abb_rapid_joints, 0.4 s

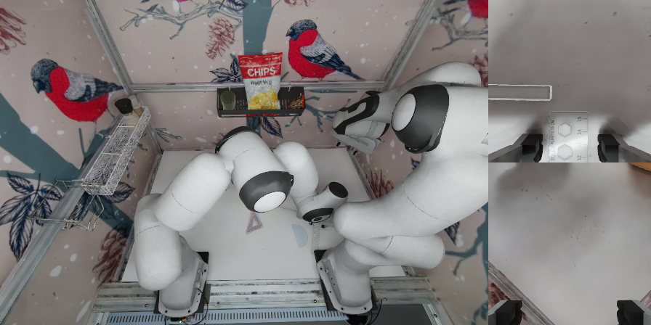R joints -26 0 12 -142 0 141 -103, 459 -415 210, 0 1 -100, 72 70 1, 73. L joints -70 41 -2 -115 3 156 -13, 177 -259 11, 0 0 -100, -29 -96 0, 42. Camera -210 69 894, 65 0 -76, -1 -100 -1
T_ROB_R: MoveAbsJ [-26.1,-0.4,12.5,-141.8,0.5,141.5,-103.2], vmax, fine, tool0;
T_ROB_R: g_MoveTo 73.3;
T_ROB_L: MoveAbsJ [-70.4,40.7,-1.8,-114.8,2.8,155.6,-12.7], vmax, fine, tool0;
T_ROB_L: g_MoveTo 42.1;

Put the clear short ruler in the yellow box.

T_ROB_R: g_MoveTo 74.1;
T_ROB_L: MoveAbsJ [-70.5,40.8,-1.7,-114.5,2.9,155.2,-12.8], vmax, fine, tool0;
T_ROB_L: g_MoveTo 33.2;
